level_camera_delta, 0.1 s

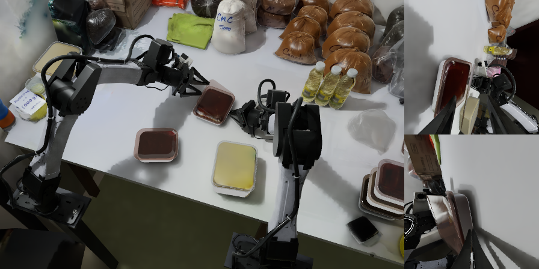R 107 943 695, -69 48 54, 35 88 -32, 0. L 5 874 751, 90 43 -1, 43 -90 2, 50. Camera 959, 0 84 54, 100 -1 0

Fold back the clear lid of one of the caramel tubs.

L512511499500499501499
